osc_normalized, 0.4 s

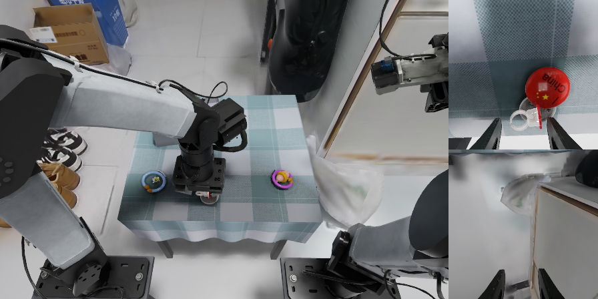R 228 -351 269, 29 -15 -94, 95 -3 30, 36. L 180 37 30, 0 0 -100, -6 -100 0, 49. Camera -107 -19 571, 60 1 -80, 1 -100 0

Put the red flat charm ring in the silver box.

[0.000, 0.000, 0.000, 0.000, 0.000, 0.000, 0.22, -0.004, -0.005, -0.038, 0.000, 0.000, 0.000, -0.09]
